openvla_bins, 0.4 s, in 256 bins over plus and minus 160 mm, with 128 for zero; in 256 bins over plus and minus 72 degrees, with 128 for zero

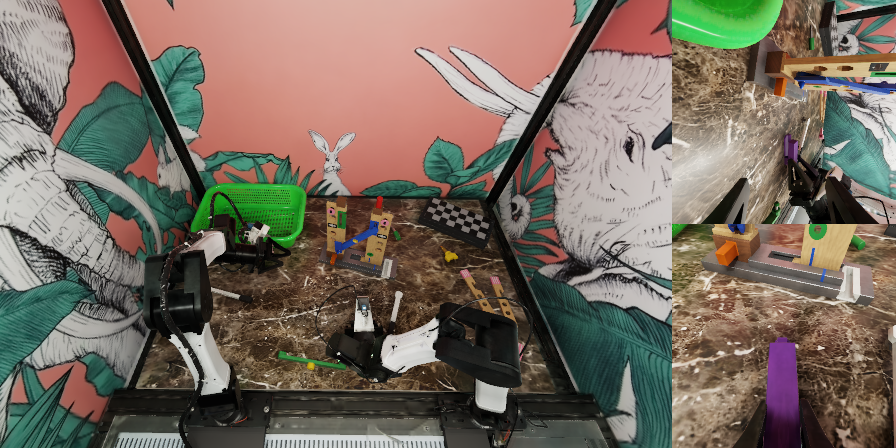R 74 275 877, 0 -32 95, 100 -3 -1, 22. L -158 102 892, 86 16 49, 48 -59 -65, 55. Camera 879, 1 -64 -77

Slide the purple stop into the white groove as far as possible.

141 92 134 127 135 133 0 128 128 128 128 128 128 152
